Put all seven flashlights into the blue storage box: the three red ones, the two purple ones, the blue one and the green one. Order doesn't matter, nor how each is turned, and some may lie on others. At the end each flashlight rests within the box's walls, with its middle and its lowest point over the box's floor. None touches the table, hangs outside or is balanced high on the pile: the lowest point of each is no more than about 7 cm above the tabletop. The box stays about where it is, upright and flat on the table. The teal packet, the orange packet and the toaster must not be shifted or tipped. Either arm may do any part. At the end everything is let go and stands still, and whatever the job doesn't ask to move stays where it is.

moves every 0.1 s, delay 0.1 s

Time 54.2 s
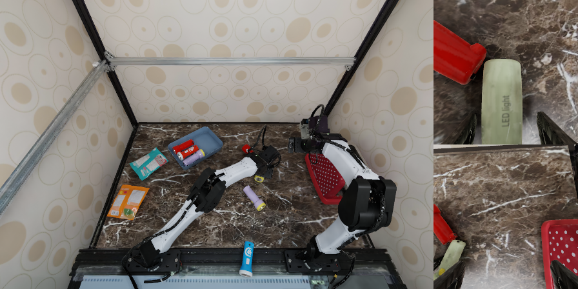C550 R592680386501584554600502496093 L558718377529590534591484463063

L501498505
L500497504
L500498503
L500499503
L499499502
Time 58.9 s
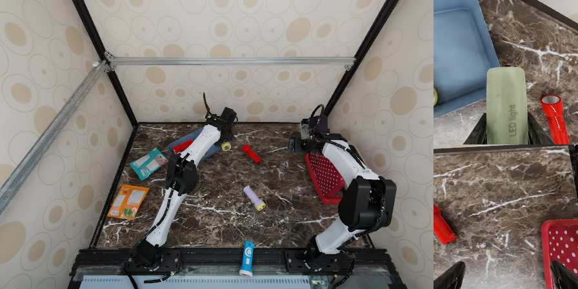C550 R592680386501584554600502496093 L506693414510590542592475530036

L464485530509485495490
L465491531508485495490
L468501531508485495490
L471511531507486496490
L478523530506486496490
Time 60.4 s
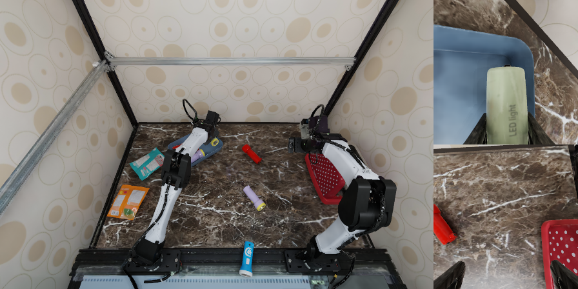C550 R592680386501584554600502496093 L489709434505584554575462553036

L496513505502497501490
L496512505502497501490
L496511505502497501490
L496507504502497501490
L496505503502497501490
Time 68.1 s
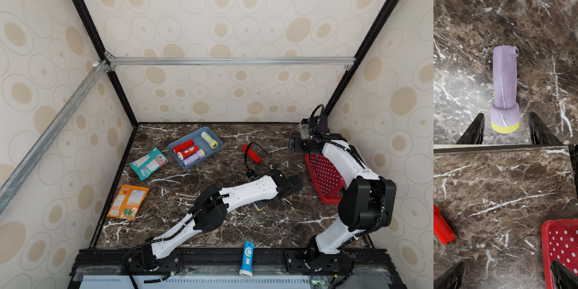C550 R592680386501584554600502496093 L543703338491595528584492553045

hold
hold
hold
hold
L499510504500500500518
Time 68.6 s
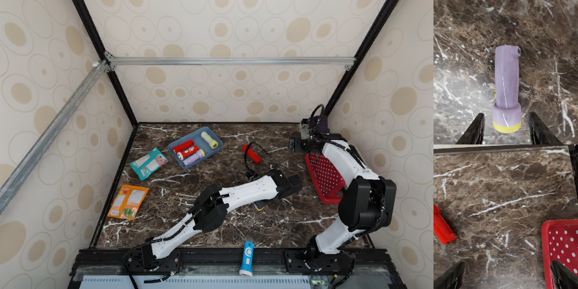C550 R592680386501584554600502496093 L542703338490596528584493553045

L498519507500500500518
L498525508501500500511
L502522511502501497500
L505516513502501496500
L507507513503501495500
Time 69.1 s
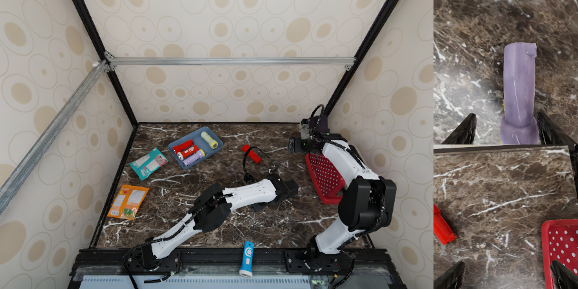C550 R592680386501584554600502496093 L540711337486595526584498553063

L508503513503501495500
L506505511502501496500
L504506510502501497500
L503506510502501497500
L502507510
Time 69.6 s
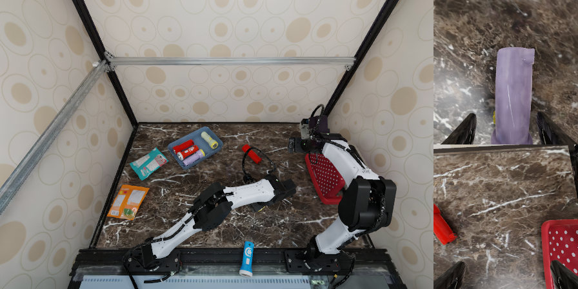C550 R592680386501584554600502496093 L540716340488596527584495554063

L503507510
L503504510
L504501509
L504500508
L503499507
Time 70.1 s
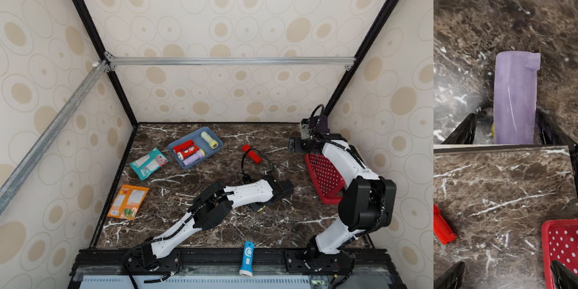C550 R592680386501584554600502496093 L540718341489596527584495554063

L503498506
L503498506
L502498505
L501498504
L501498503
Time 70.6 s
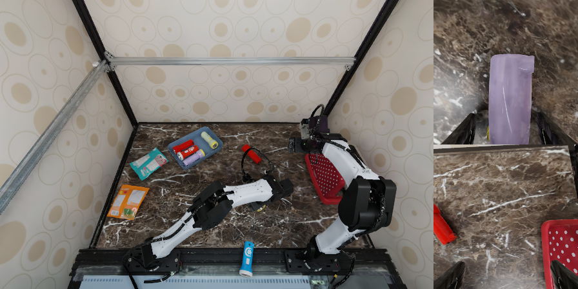C550 R592680386501584554600502496093 L540718342490596528585493553063

L500498501
L500498500
L500498500
L500498500
L500498500
L500498500
L500498500
L500498500
hold
L500498500
hold
L500498500
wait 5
L500498500500500500460
L500499500500500500460
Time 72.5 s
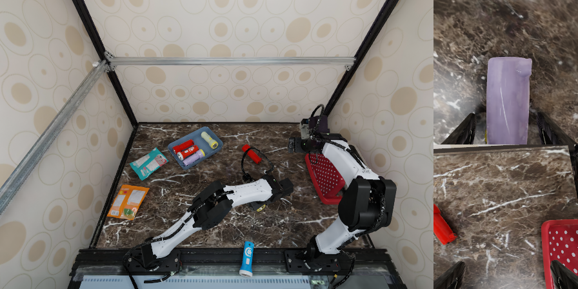C550 R592680386501584554600502496093 L541718342490595528585493553055

L500499500500500500460
L500500499499500500465
L500500499499500500465
L501500499499500500465
hold
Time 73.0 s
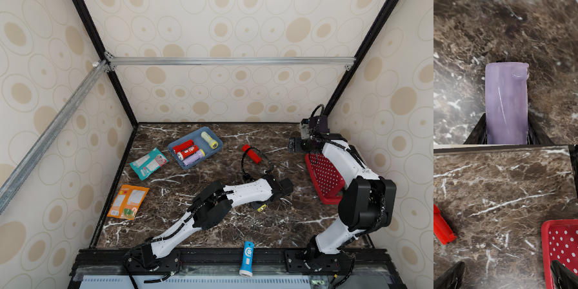C550 R592680386501584554600502496093 L540718342490595529585493553035

hold
hold
hold
L502500500
hold
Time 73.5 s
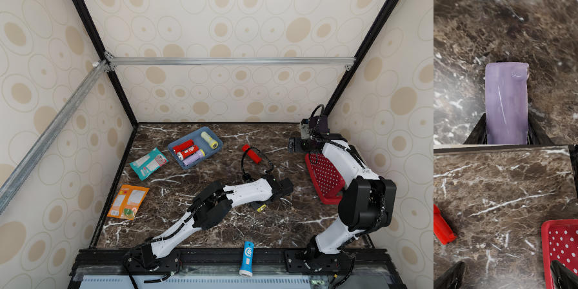C550 R592680386501584554600502496093 L540718342490595529585493553035

hold
hold
hold
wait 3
L500485499
L501469498501499500490
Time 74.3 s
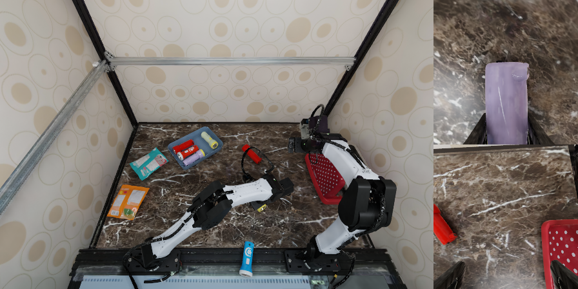C550 R592680386501584554600502496093 L541717342491596528585493553035

L496454504501499499490
L488446509502499499490
L477452515501499500490
L471453523502499499490
L469458531503499498490
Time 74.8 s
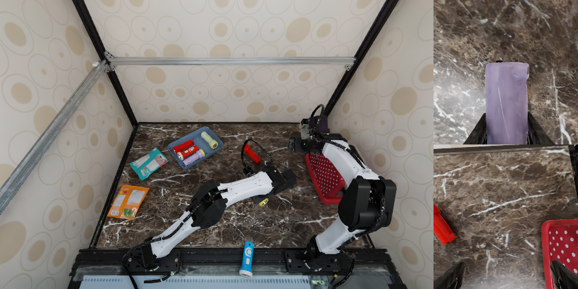C550 R592680386501584554600502496093 L540704345492595529584491554035

L469465533503500497490
L468476533503501498490
L469485532502502498490
L473489534503502497490
L475489536504502496490
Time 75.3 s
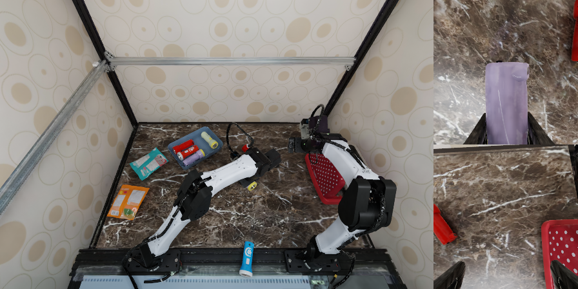C550 R592680386501584554600502496093 L527695359492595530582489557035

L477489536504502495490
L477489537505503494490
L477489537505503494490
L477489537505503494490
L478488538505503494490
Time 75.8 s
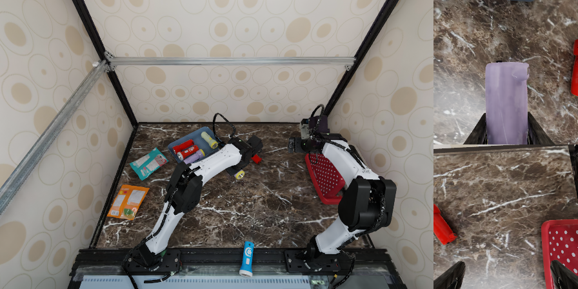C550 R592680386501584554600502496093 L515695373494595530581487558035

L478489537505503494490
L478489537505503494490
L477489537506503495490
L477489537506503495490
L478489538506503495490
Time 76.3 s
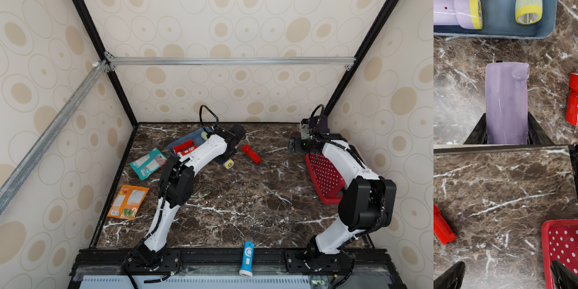C550 R592680386501584554600502496093 L504695387497595531579483558035

L479490539506503495490
L480490541506503494490
L481494543506502495490
L480501543505502496490
L479506542504503496490
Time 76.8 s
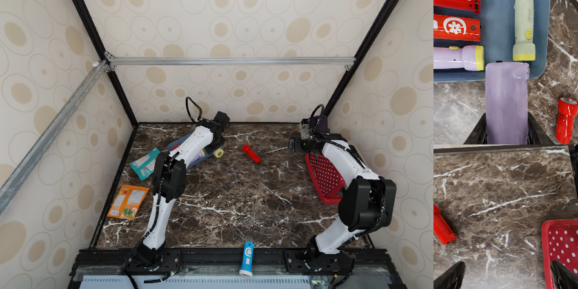C550 R592680386501584554600502496093 L493691401502594535578477558035

L479507541504503496490
L479508541504503496490
L480510541505503496490
L483518538505503496490
L484525535504503496490
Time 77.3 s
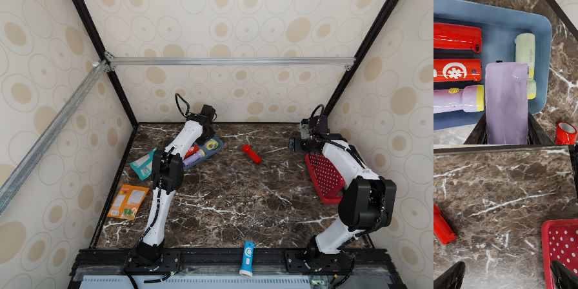C550 R592680386501584554600502496093 L482695415505593536576474559035

L492530528505502496490
L499529523506502496490
L504526518506502497490
L507518515506503497490
L506516515505502498490
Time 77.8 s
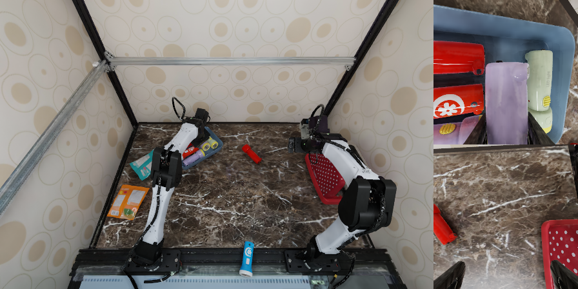C550 R592680386501584554600502496093 L478705420507593536576472559035

L505517512504502498490
L504519511504501499490
L504519509503501499490
L503518509503501499490
L504518509503501499490
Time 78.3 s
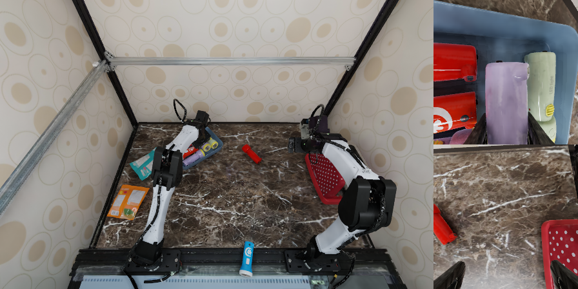C550 R592680386501584554600502496093 L478709422508592537576470558035

L503518508503501499490
L503518508
L503515507
L503511507
L503509506
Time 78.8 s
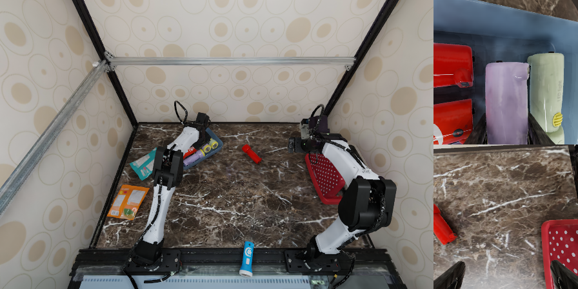C550 R592680386501584554600502496093 L479713423508592538576470558035

L503508506
L503509505
L502509505
L502508504
L502505503
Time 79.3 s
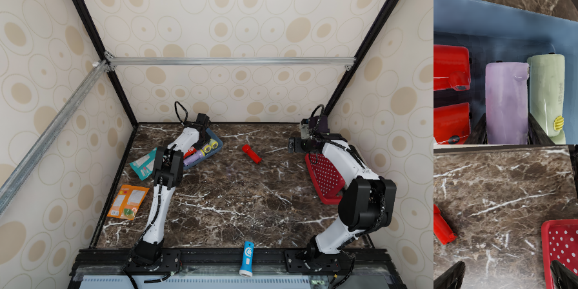C550 R592680386501584554600502496093 L479714424509592539576469557035

L501501503
L501499501
hold
hold
hold
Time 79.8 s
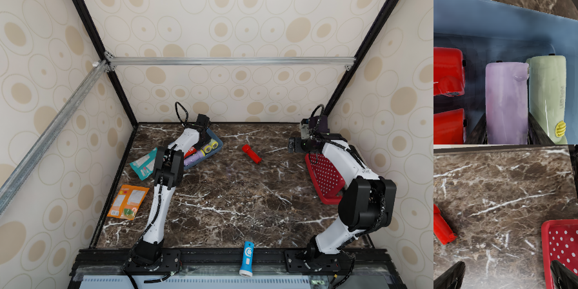C550 R592680386501584554600502496093 L479715424509591540576467556035

hold
R489507500500494500471 L500500499499500500514
R478513501500489501471 L500500499499500500510
R469520501501484501483 L500500499500500500509
R461523502502481502500
R460523504503479502500 L497486494
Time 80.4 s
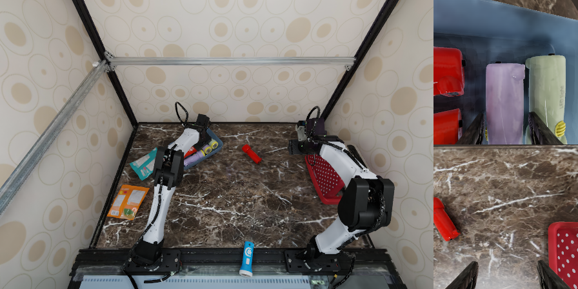C550 R587683385496585553600502504064 L479715424510591540576467556045

R461521506504480503500 L495472489
R471514506504484502500 L494471489
R472513505504485502500 L495457486500502501500
R472513504505485502500 L497446485500504502500
R472514503504486502500 L498445485500505502500
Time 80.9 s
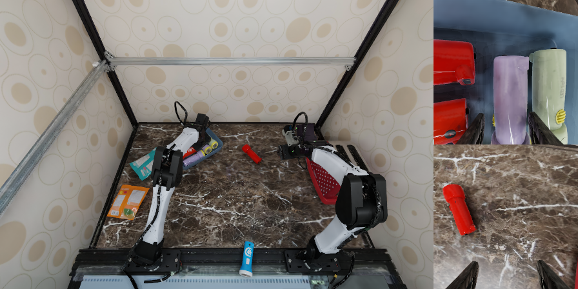C550 R577690387484583554597503523064 L478712421509592537577470556045

R468518502504484502500 L504446478501506502500
R465519504505483503500 L509449470501507503500
R461521504507481503500 L512458460500507503500
R459522503508480503500 L516467455499508504500
R458520504509480503500 L517477453499508504500
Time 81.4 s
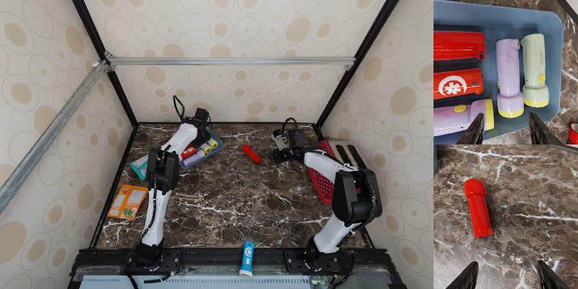C550 R567697387473580553591504540064 L480699412509593535582473551045

R458518505510480503500 L514482455500507505500
R469510505509485503500 L512484457501506505500
R481504503506490503500 L513482461503506504500
R490499502504494502500 L514481463504506503500
R493499502503496502500 L514482463504506503500
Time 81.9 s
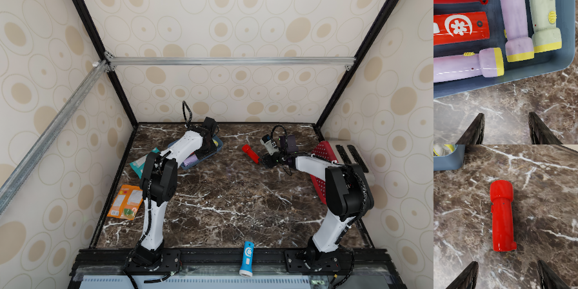C550 R557704388463576553584502555064 L486698394507596528588480544045

R494501500502497501500 L514483463503506503500
R495502499501497501500 L513484462503505503500
R496503498 L513485462503505503500
R496503498 L512487460502505503500
R498503498 L512487461502504502500
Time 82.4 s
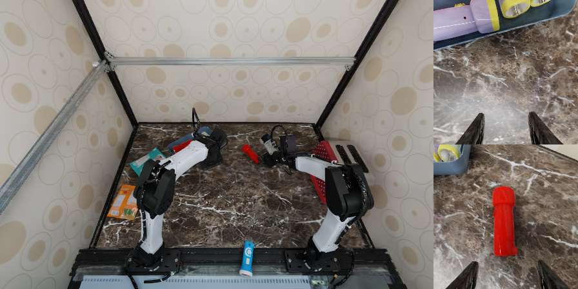C550 R556703389461574555582501557064 L493697375507596526593485532045

R498503498 L511488460502503502500
R499502499 L510489459502503503500
L510489458501503503500
L509489458501503503500
L508490457500503503500
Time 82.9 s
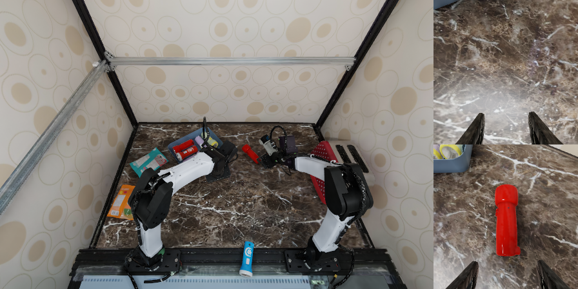C550 R555704389460574554581502558064 L500696359507597524597488522045

L506491457500503503500
L506491457500503504500
L506492457500503504500
L506492457500503504500
L505493457500502504500
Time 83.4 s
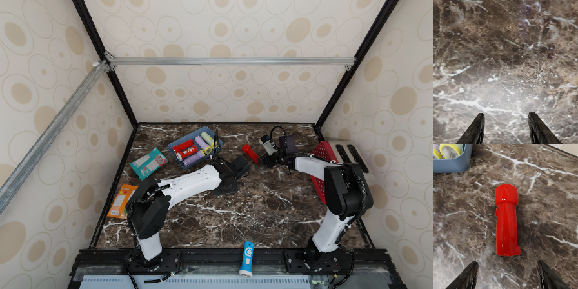C550 R555704389460574554581502558064 L507695341507597522599491512045

L504493457500502504500
L504492458500502504500
L503492458500502504500
L503492458500502503500
L504492459500502503500
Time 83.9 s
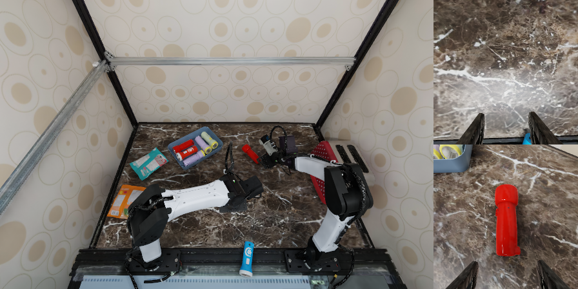C550 R555704389460574554581502558064 L513696325505598519600494503045

L504491460500502503500
L505491460500503503500
L507490461500503503500
L509491461500503503500
L509495461499502503500
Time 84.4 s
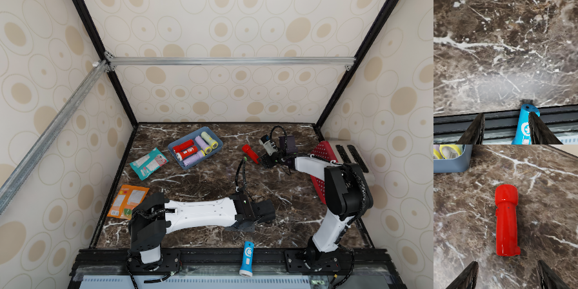C550 R555704389460574554581502558064 L518695305505599516600496492045

L507499461499502504500
L507501461499503504500
L508502460498503504500
L504500473499501503500
L503503477499500503500
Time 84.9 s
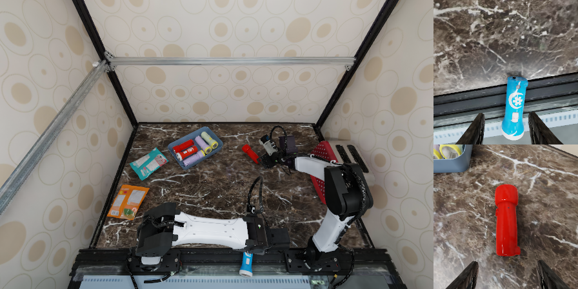C550 R555704389460574554581502558064 L524696289504599514598499483045

L501504479499500503500
L502505479499501503500
L501503483
L500504487
L500505492499499501500
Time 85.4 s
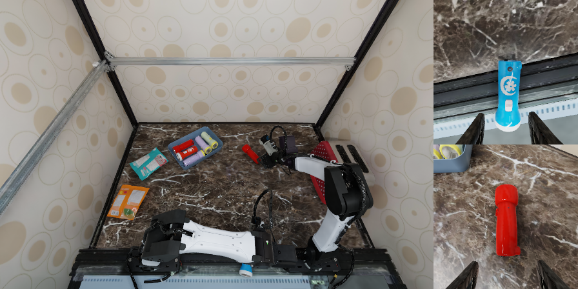C550 R555704389460574554581502558064 L525699281502599513598501479045

L501507493
L500508493499500501500
L499509494
L497509494500501502500
L496510494
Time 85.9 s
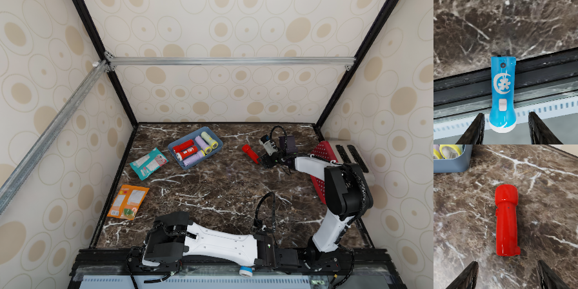C550 R555704389460574554581502558064 L527702279503599512598500478045

L496510494500501503500
L495508496
L494505497
L493503498
L493502499
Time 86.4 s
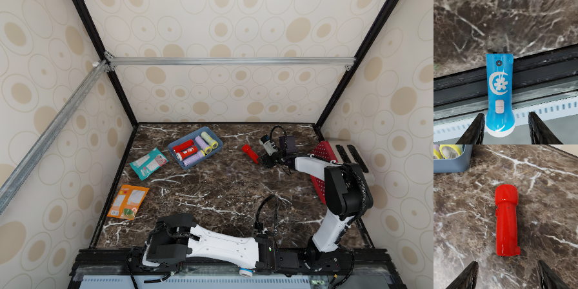C550 R555704389460574554581502558064 L528704278503599511597500477045

L493502499
L493502499
L493502499
L494501499
L495500500
L497500500
